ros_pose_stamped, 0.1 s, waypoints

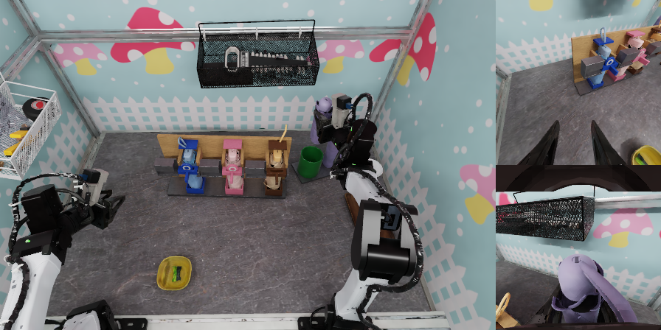R 537 -299 293, 94 34 1, 34 -94 2, 39. L 297 290 211, 80 -37 -47, -42 -91 0, 43. Camera -116 -70 882, 61 0 -79, -1 -100 0
right_pose: {position: {x: 0.5372, y: -0.2988, z: 0.2932}, orientation: {x: -0.691, y: -0.127, z: -0.702, w: 0.117}}
right_gripper: {position: 0.0395}
left_pose: {position: {x: 0.2974, y: 0.2901, z: 0.2112}, orientation: {x: 0.839, y: -0.185, z: 0.500, w: 0.112}}
left_gripper: {position: 0.0430}

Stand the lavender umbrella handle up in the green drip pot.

right_pose: {position: {x: 0.5370, y: -0.2987, z: 0.2424}, orientation: {x: -0.696, y: -0.124, z: -0.697, w: 0.120}}
right_gripper: {position: 0.0000}
left_pose: {position: {x: 0.2971, y: 0.2895, z: 0.2108}, orientation: {x: 0.841, y: -0.183, z: 0.495, w: 0.114}}
left_gripper: {position: 0.0427}
